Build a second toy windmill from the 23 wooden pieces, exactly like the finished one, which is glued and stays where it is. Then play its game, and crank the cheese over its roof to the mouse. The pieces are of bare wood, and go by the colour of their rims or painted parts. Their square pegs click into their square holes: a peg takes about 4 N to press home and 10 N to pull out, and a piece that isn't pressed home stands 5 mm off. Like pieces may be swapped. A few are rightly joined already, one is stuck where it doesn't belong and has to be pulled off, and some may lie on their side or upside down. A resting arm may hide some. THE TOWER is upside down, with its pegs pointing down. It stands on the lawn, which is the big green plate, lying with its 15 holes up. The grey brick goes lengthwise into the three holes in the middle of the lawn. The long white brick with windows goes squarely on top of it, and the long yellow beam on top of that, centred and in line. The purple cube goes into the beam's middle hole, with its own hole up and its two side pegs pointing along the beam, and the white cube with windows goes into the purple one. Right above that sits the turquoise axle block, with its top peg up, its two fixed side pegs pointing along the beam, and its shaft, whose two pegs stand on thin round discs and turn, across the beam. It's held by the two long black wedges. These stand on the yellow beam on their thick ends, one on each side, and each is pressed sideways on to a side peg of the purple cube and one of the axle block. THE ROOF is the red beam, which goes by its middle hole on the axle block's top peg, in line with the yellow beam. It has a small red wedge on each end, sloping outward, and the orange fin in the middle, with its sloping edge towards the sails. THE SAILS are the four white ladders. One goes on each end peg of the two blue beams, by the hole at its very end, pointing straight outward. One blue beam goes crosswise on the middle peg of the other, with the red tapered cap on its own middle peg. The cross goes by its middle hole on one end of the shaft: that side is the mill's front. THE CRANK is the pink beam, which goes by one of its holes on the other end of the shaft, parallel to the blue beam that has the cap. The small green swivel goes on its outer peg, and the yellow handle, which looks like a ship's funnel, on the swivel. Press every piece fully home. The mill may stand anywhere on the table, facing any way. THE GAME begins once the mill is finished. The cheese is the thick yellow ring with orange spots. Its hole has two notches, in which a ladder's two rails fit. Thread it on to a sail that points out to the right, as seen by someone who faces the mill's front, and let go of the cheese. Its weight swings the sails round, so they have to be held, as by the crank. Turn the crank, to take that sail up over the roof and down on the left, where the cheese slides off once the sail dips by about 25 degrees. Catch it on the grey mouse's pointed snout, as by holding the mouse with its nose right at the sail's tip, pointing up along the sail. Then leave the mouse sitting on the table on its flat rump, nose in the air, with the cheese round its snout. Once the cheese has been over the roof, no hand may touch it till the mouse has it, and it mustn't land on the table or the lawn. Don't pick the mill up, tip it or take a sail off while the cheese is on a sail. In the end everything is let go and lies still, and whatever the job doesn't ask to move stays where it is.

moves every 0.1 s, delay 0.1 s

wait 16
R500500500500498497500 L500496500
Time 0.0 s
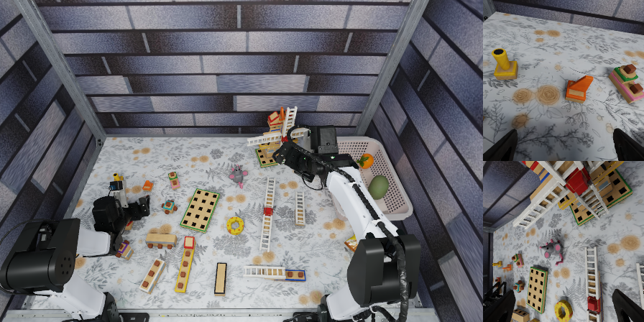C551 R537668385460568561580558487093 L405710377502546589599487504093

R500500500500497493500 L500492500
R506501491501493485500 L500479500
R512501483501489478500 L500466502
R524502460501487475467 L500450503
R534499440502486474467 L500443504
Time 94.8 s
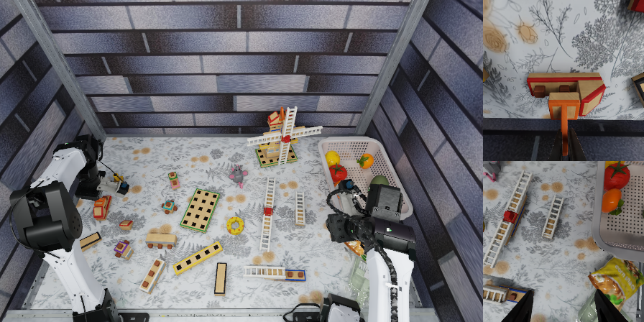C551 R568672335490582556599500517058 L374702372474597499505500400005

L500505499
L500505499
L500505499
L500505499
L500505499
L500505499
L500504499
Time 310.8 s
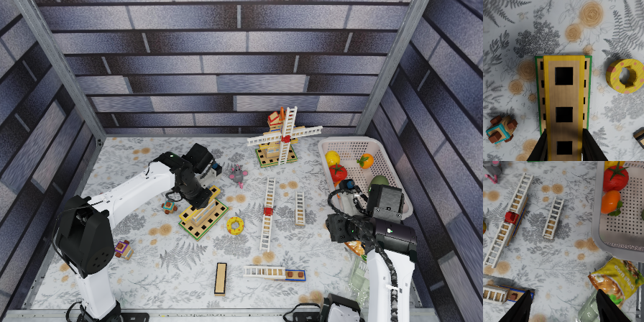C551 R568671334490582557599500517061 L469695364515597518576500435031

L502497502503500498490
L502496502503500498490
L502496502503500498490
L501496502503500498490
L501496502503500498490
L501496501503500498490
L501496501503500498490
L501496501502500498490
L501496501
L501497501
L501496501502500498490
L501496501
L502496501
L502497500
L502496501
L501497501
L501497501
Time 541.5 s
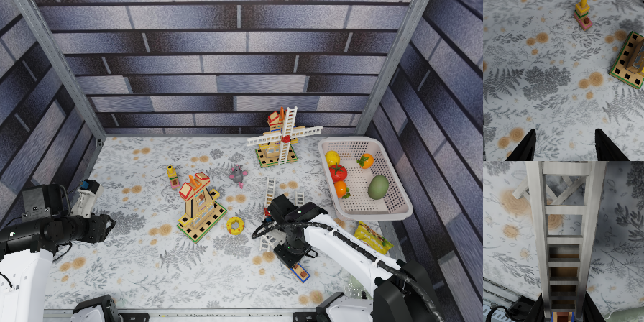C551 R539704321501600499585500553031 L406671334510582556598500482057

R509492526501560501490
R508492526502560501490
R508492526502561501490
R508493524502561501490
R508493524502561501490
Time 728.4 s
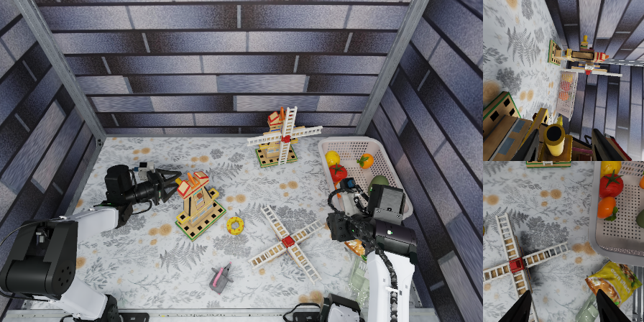C551 R569670336491580560599498517061 L451682378579524556519403516051

R498509496495500501500 L502510500495500499500
R498508496496500501500 L502510500495500499500
R498508496496500501500 L502510500495500499500
R499509496495500502500 L502510500495500499500
R499509496495500502500 L502510500495500499500
R498509496495500501500 L502508500496500499500
R498508496496500501500 L501505500497500499500
R499508496496500501500 L500502500
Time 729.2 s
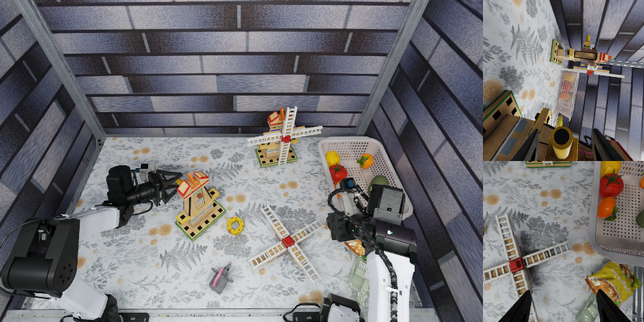C551 R569670336491580560599498517061 L451684378580525555518403519051

R499509496496500501500
R499509496495500502500
R498509496495500502500
R498509496495500501500
R498508496496500501500
R499508496496500501500
R499509496496500501500
R499509496495500502500
R499509496495500502500 L501500499
R498509496495500502500 L502501498
R498508496496499501500 L502501499
R498508496496500501500 L502501499
R498508496496500501500
R499508496496500501500
R499509496495500502500
R499509496495500502500
R499509496495500501500
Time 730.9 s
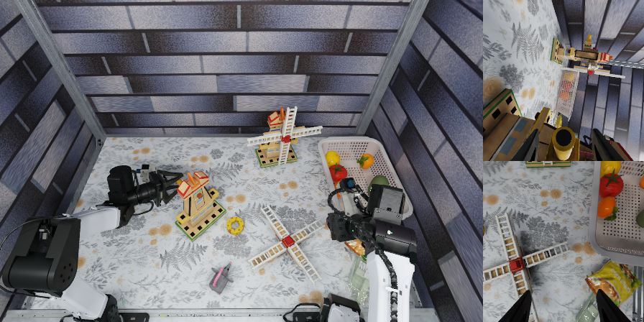C551 R569670336491580560599498517061 L452685378580525554517404520051

R498508496496499501500
R498508496496500501500
R498508496496500501500
R499508496496500501500 L500501498
R499509496495500501500 L500502498
R499509496495500502500 L500502498
R499509496495500501500 L500502498
R498508496496500501500 L500502498
R498508496496500501500 L500502498
R499508496496500501500 L500502498
R499509496495500501500
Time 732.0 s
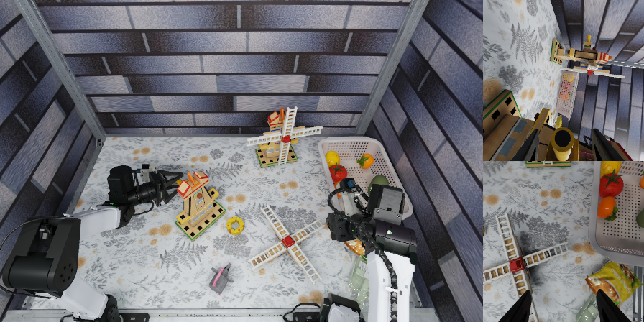C551 R569670336491580560599498517061 L452685378580525555517403519051

R499509496495500501500
R499509496495500501500
R499508496496500501500
R499508496496500501500 L500499500500500499460
R499508496496500501500 L500499500500500499460
R499508496496500501500 L500499500500500499468
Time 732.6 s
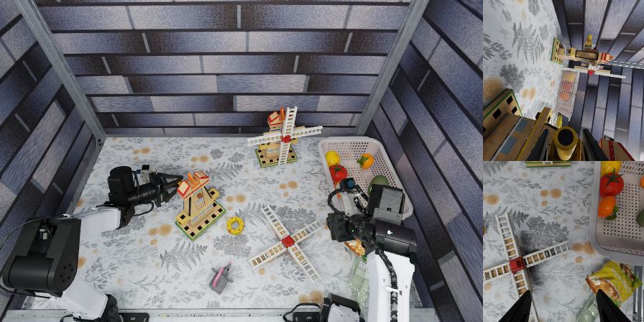C551 R569670335491580560599498517061 L452685378580525555517403520018

R499507496496500501500 L500500500500500500483
R499507496496500501500 L500500500500500500483
R499507497496500501500 L500500500500500500483
R499507497497500501500
R499507497497500501500
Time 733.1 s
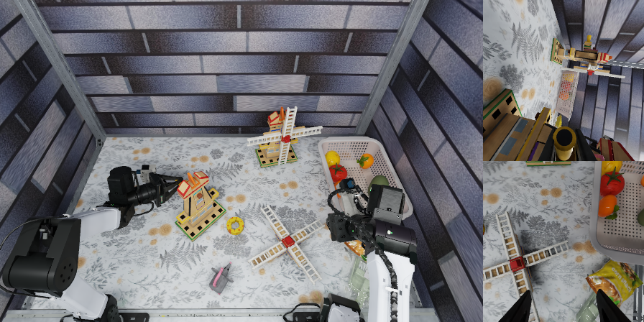C551 R569670335491580559599499517061 L452685378580525555517403519018

R499507497497500501500
R499507497497500501500
R499507497497500501500
R499507497497500501500
R499507497497500501500
R499507497497500501500
R499507497497500501500
R499507497497500501500
R499506498
R499504499
R500502500
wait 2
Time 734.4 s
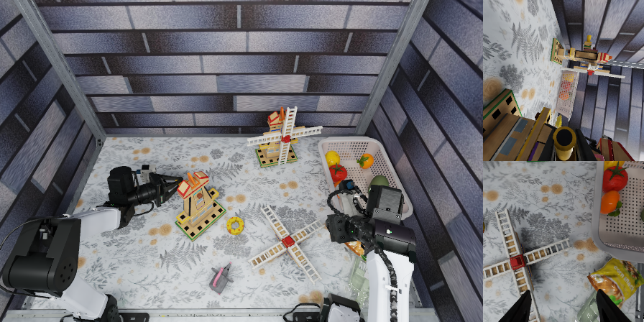C551 R569671335491581557599500517061 L452685378580525555517403519018

R500501499496498499500
R500501499493496498500
R496503499487492495500
R492500500484488492500
R481506500482486491505
R474514498482487490505
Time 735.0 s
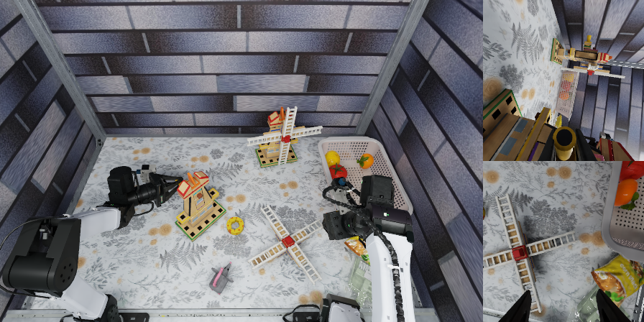C551 R565674336488591540596500528063 L452685378580525555517403519018

R465522496482489490500
R463523497483492490500
R461525501483494491500
R460526503484496491500
R466521504486496491500
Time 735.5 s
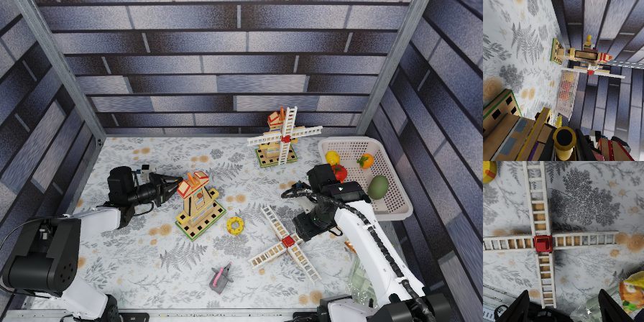C551 R547687335493599512588500547065 L452685378580525555517403519018

R473517504488496492500
R487513505493499495500
R495512503496500496500
R500509501
R501510500
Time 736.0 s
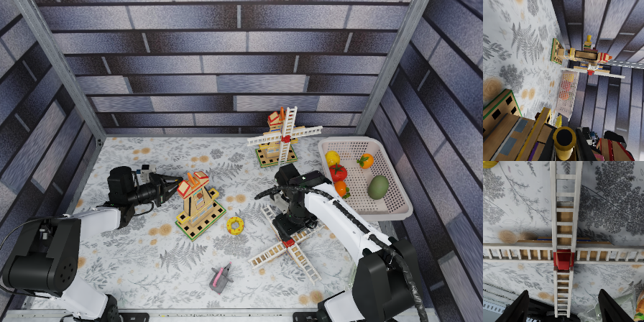C551 R540694336498600501586501551065 L452685378580525555517403519018

R501509499
R501505500
R500502501
hold
hold
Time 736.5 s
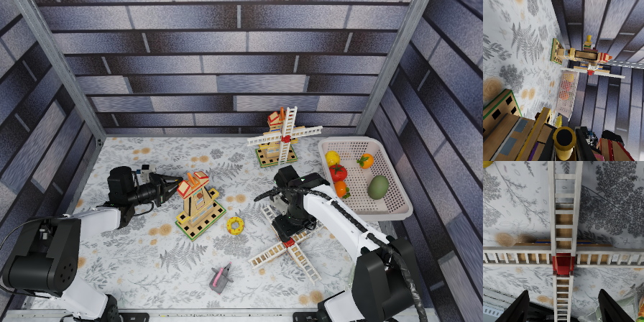C551 R540695336499600501586501551065 L452685378580525555517403519018

hold
hold
hold
hold
hold
hold
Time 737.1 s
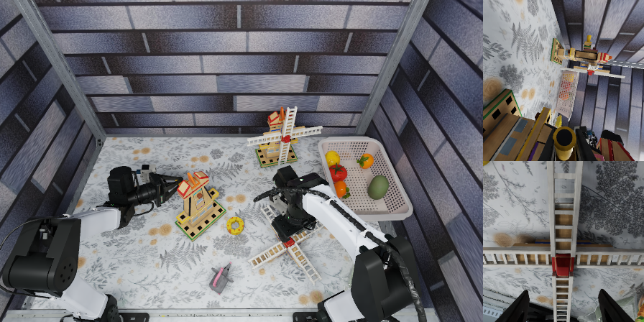C551 R540696336500600500586500551065 L452685378580525555517403519018

R501511499
R501519499
R501525499
R499519501
R498515504503501501500
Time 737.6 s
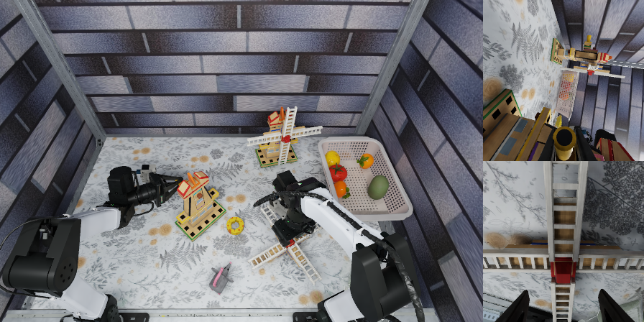C551 R540702335501600498586500551065 L452685378580525555517403519018

R498513505503501502500
R499514503
R499512503
R499511503
R499511502
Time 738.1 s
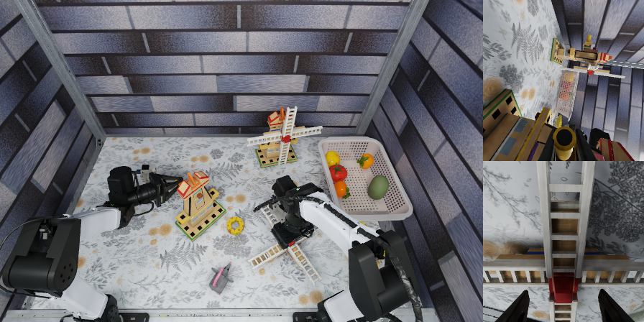C551 R540706335500600500586500550065 L452685378580525555517403519018

R500511502
R500510501
R500507502
R500504502
R500503501
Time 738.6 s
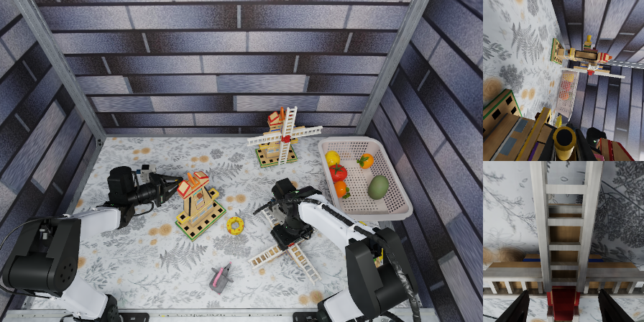C551 R540709335500600500586500550065 L452685378580525555517403519018

R500502500
R501502500
R501502500
R501502500
R501502500
R501502500
R501502499
hold
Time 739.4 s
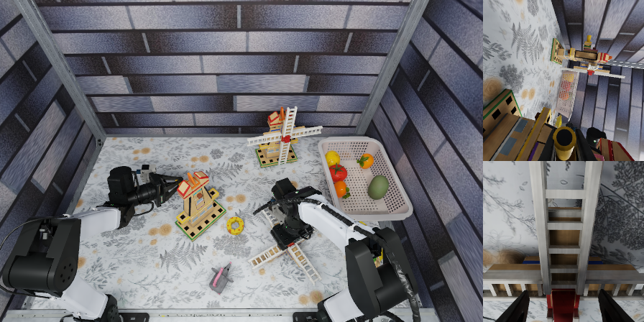C551 R540709336500600501586500550065 L452685378580525555517403519018

hold
hold
hold
R500500500501500500460
R500500500501500500460
R500500501501500500460
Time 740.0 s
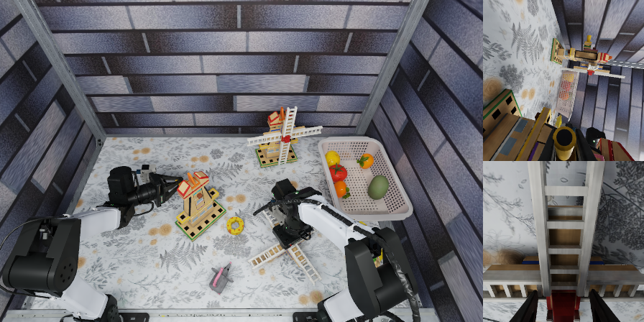C551 R540710335500600501586500550031 L452685378580525555517403519018

R500499501501500500470
R500499501501500500471
R500499501501500500471
R500493501
R500486501
R499473501502500501490
R497460502503500502490
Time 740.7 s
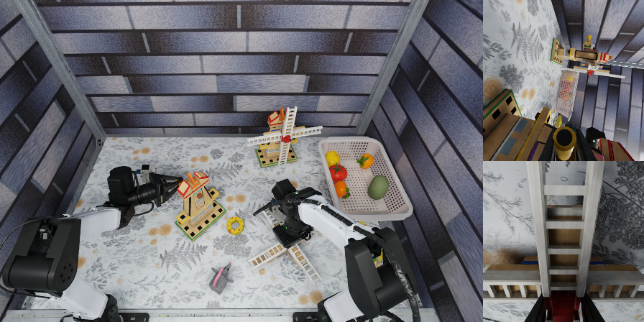C551 R540709335501600499586500550030 L452685378580525555517403519018

R479454506516498513490
R463454507527496522490
R447460506533495529490
R437466510535495532490
R433469517534496532490
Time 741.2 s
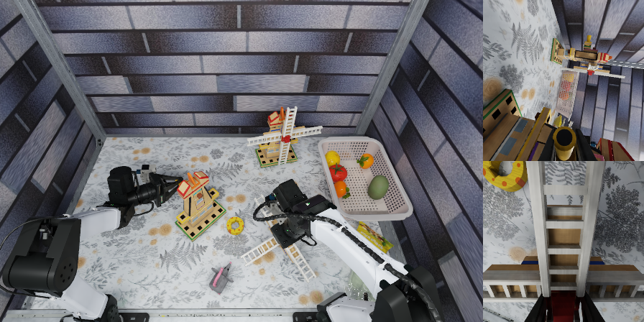C551 R530696334480594526583502556030 L452685378580525555517403519018

R432465522534497532490
R434459525534498531490
R438455527534499531490
R444453527533500530490
R449451526532501530490
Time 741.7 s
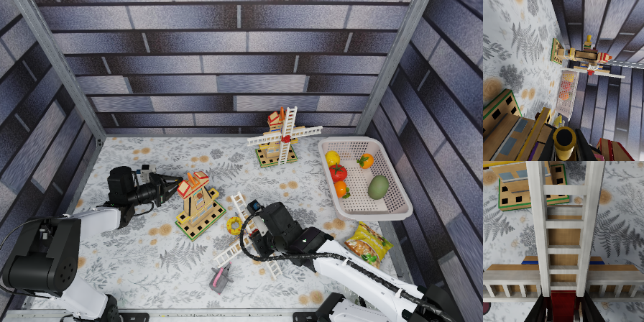C551 R509695336454574549577506564030 L452685378580525555517403519018

R453448524531501529490
R455446523531500529490
R459448521529500528490
R463449519528500527490
R467449516527500527490
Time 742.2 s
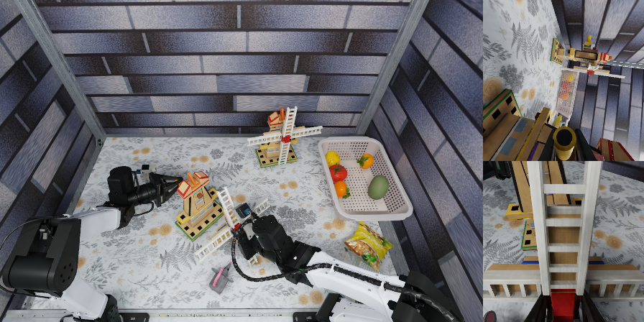C551 R496691340439548563574506567030 L452685378580525555517403519018

R469449514527499526490
R474452512525499524490
R477454509523498523490
R482457507521498521490
R485459505520498520490
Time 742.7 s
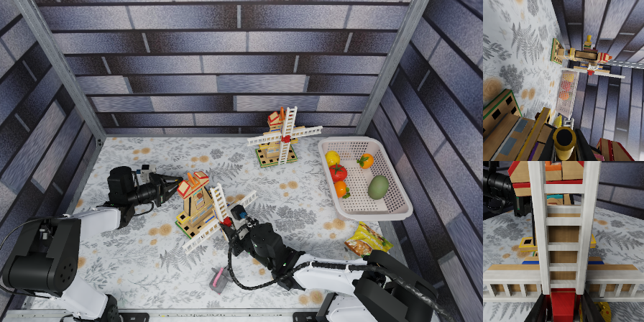C551 R488687344432524569572505569030 L452685378580525555517403519018

R486461506517499517490
R485463508514499515490
R485465508512499513490
R485465509510499511490
R487466508509499510490
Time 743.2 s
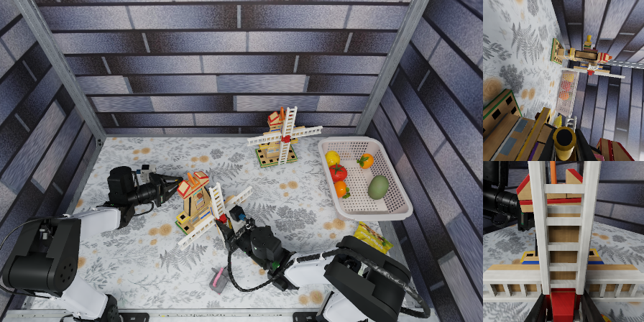C551 R485685346430513570571505570030 L452685378580525555517403519018

R490466506508499509490
R493468504508499509490
R493468504508499509490
R493468504508499509490
R493468504508499509490
R493468504508499509490
R493468503508499509490
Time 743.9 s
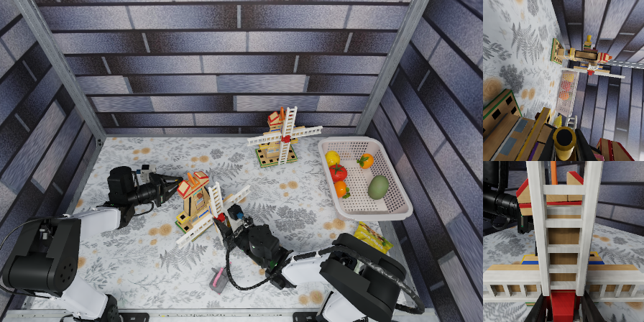C551 R484685347430513570571505570030 L452685378580525555517403519018

R493470503508499509490
R495476502506499507490
R497481501505500506490
R497484501504500505490
R498484501504500505490
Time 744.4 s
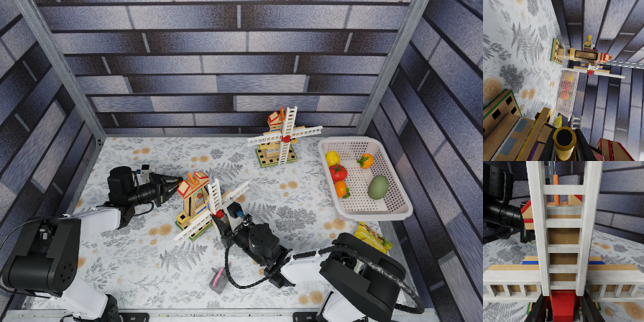C551 R483681347429508570571505571030 L452685378580525555517403519018

R498484501504500505490
R498484501504500505490
R498484501504500505490
R498484501504500505490
R498484501504500505490
R498486501503500504490
R499489501502500503490
R499494500
R500497499
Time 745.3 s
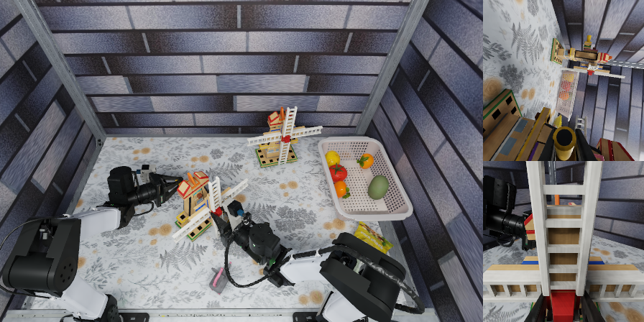C551 R483678348429504570571505571030 L452685378580525555517403519018

R500497499
R500497499
R500497500
R500497499
R500497499
R500497499
R500497499
R500497500
R500497499
R499495500502497502490
R498494501502494503490
R496495502502494502490
R494498504501496501490
R492499505500497500490
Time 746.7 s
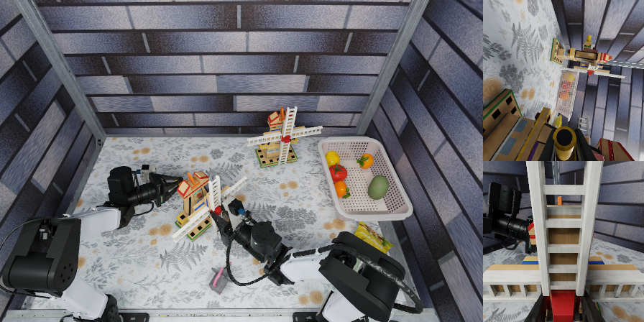C551 R481676348426501568568506574030 L452685378580525555517403519018

R493500504
R497501503
R499504501
R500505501
R501505501
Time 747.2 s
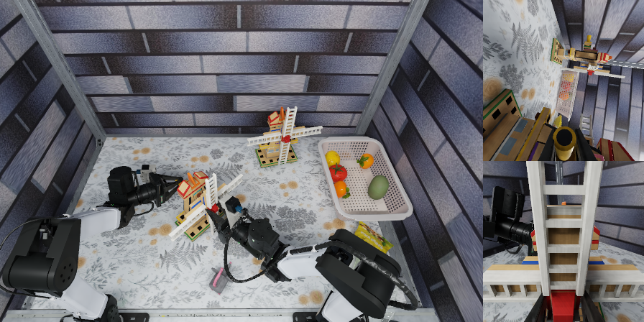C551 R480675349425500566566506575030 L452685378580525555517403519018

R501505501
R501505501
R501505501
R501505501
R501505501
R501505501
R500504501
R500503500
R500503500
R500502500
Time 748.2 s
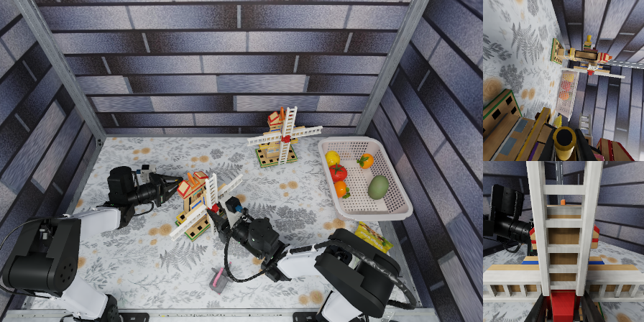C551 R480676349425500566566506575030 L452685378580525555517403519018

R500502500
R500502500
R500502500
R500502500
R500502500
R500502500
R500502500
R500502500
R500502500
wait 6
R500500502500501502490
R499501504500502502490
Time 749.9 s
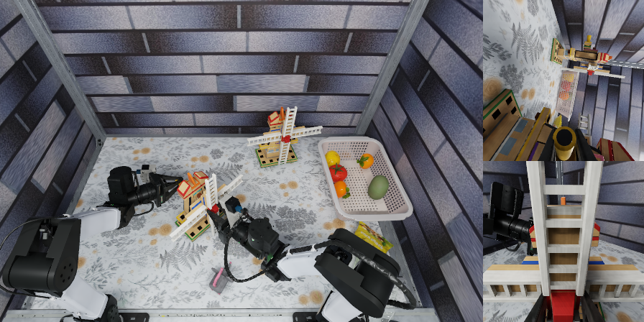C551 R480677349425501566566506575030 L452685378580525555517403519018

R499500504500502503490
R500495503501502504490
R501489502502501505490
R501488502502501505490
R501489502502501504490
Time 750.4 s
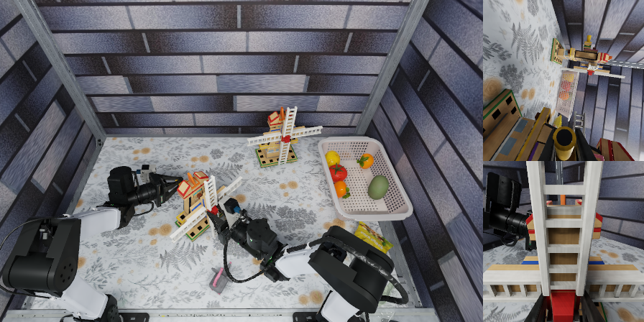C551 R479679349425503566566506575030 L452685378580525555517403519018

R501490502502501504490
R501490502502501504490
R501490502502502504490
R501491502501502503490
R501491502501501503490
R501491502501501503490
R501492502501501503490
R501492502501501503490
R501491502501501503490
R501492502501501503490
R501492502501501503490
R501491502501501503490
R501492502501501503490
R501492502501502503490
R501491502501502503490
R501491502501501503490
R501492502501501503490
R501492501501501503490
R501492502501501503490
R501492501501501503490
R501492501501501503490
R501492502501501503490
R501492501501501503490
R501492501501501503490
R501492501501501503490
R501492501501501503490
R501492501501501503490
R501492501501501503490
R501492501501501503490
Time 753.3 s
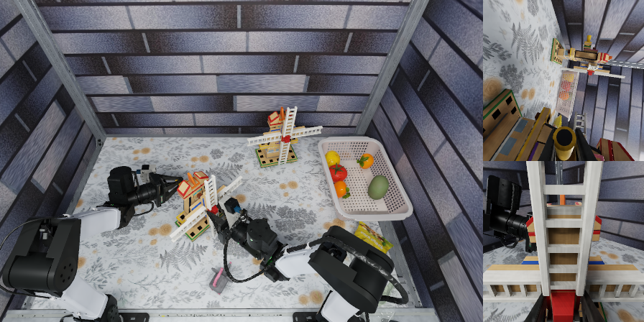C551 R479679350425502566566506575030 L452685378580525555517403519018

R500493501501501503490
R500494501
R500495501
R500497501
hold
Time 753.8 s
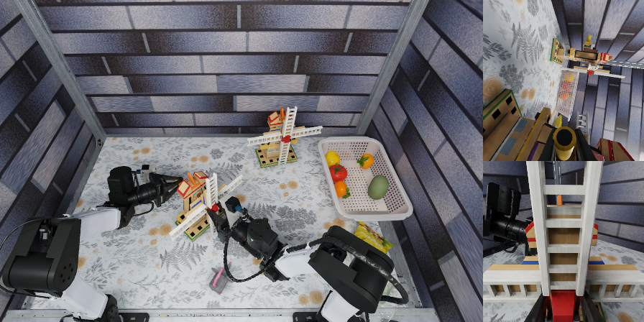C551 R479677350426500567567507574030 L452685378580525555517403519018

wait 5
R500499501
R499499501
R498499501
R498501501
R499502501
R499503502
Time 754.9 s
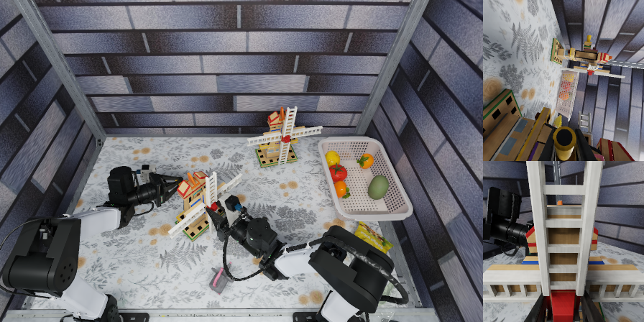C551 R479676351426499567567508574030 L452685378580525555517403519018

R498504502
R498504502
R498505502
R498505502
R498505502
R498505502
R498505502
R498505502
R498505501
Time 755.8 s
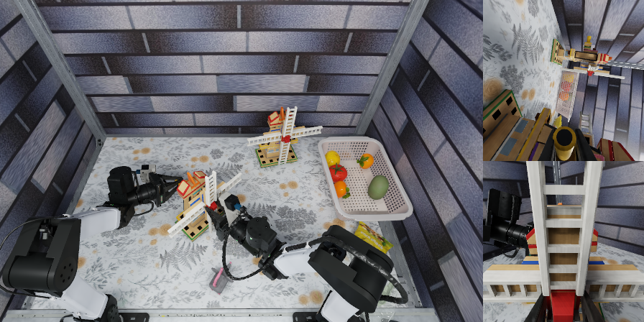C551 R478675351426498567567508574030 L451685379579525556517403520018

R499505500
R500506500 L501500498
R500506500 L501499498
R500506500 L501500498
R500506500 L501500499
R500506500 L501500498
R500506500 L501500498
R499506501 L502499498
R499506501 L502500498
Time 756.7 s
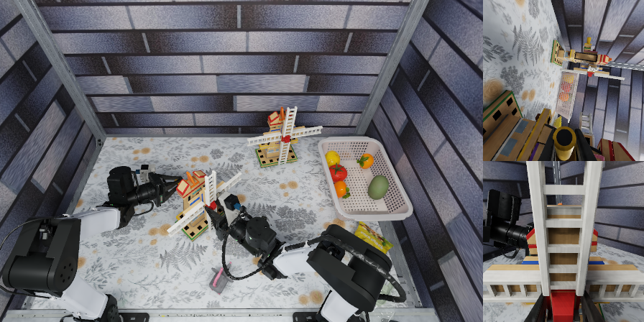C551 R478675351426497567567508574030 L451685379579525556517403520018

R499506502 L502500498
R498506502 L502500498
R498506502 L502499498
R498506503 L502499497
R498506502 L503500497
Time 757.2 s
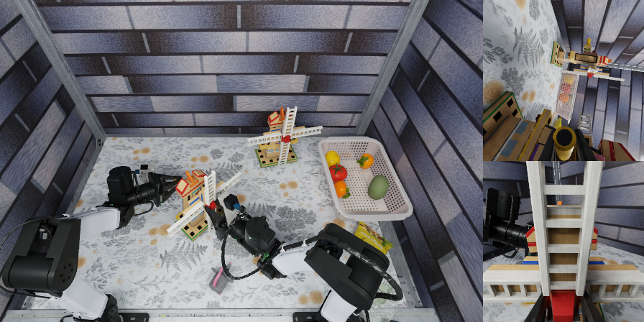C551 R478676352426498567567508574030 L451685378579525556517403520018

R499503501
R501502500
hold
R501502500
R501502500
R501502500
R500502500
R500502500
R500502500
hold
R501502500
R501502500
R499501500500502498490
R498500500501504498490
R497499501501504498490 L504499496500503499490
R498498504501504498490 L508500492499506499490
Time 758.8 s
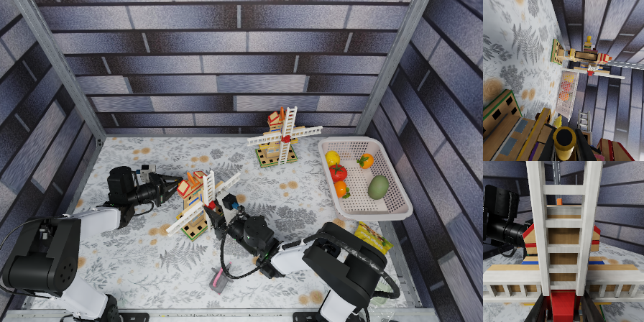C551 R477676352427499568568507573030 L452685378579525555517403520018

R498497504501503499490 L511500488499508498490
R498497504501503500490 L515500484499510498490
R498496504502503500490 L518500481498512497490
R498495504502503500490 L521500478498514497490
R498495504502503500490 L521500478498514497490
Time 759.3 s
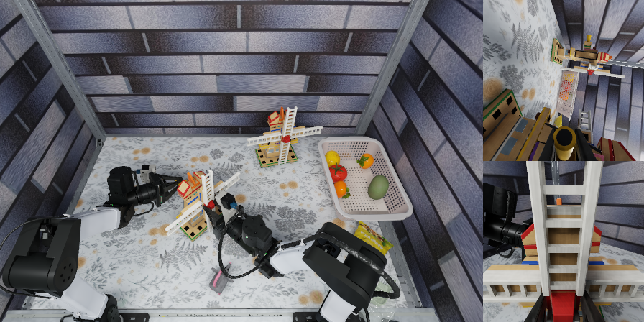C551 R477676353427499569568507573030 L452685378580525555517403519018

R498495504 L520500478498514496490
R499497503 L516500483498511497490
R500499501501502500490 L512500486498508497490
R501500500 L510500489498507498490
L510500489498507498490
L508500491498505498490
L506500494498504498490
L504500496498502498490
L502500498498501499490
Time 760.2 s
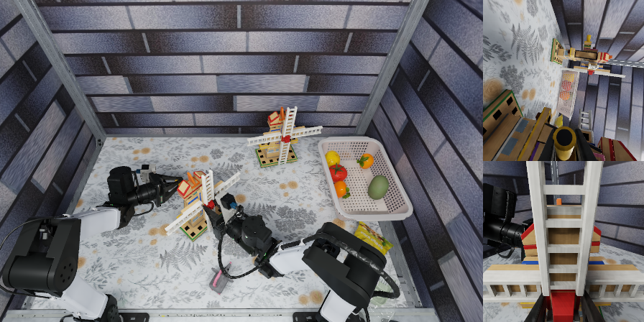C551 R477676353428499569569506572030 L452685378580525555518403518018

L500500500498500499490
hold
hold
hold
hold
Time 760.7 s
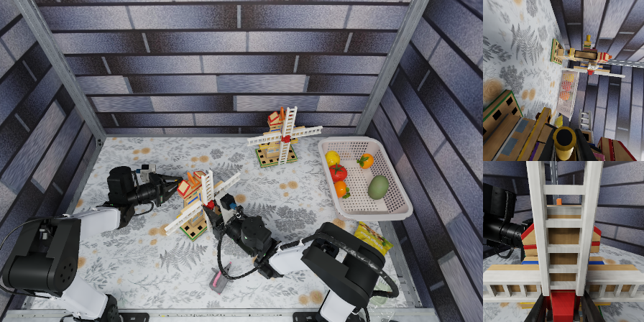C551 R476676353428499570569506572030 L452685378580525555518403518018

hold
R503500498
R505500496
R506500495
R506500496
R505500497
R505500497
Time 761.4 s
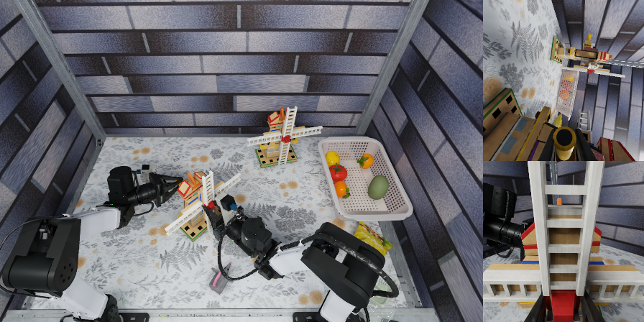C551 R477677352428499570570506572030 L452685378580525554517403520018

R505500497
R505500497
R505500497
R505500497
R505500497
R503500498 L498500502
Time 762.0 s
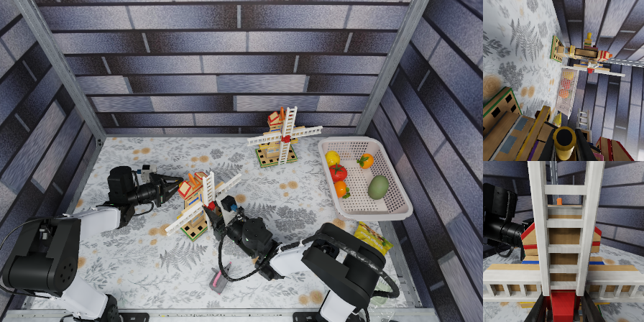C551 R478677351428498570570506572030 L453685377581525553517403520018

L498500503
L498501503
L498501503
L498501503
L497501503
L498501503
L498501503
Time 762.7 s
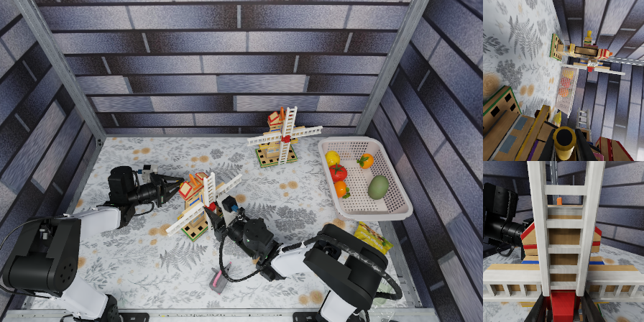C551 R478677351428499570570505572030 L453685377581525552517403520018

L498501503
R498500502 L497501503
R496500504 L497501503
R494500506 L498501503
R494500506 L498501503
R493500505 L497501503
R493500504 L498500502
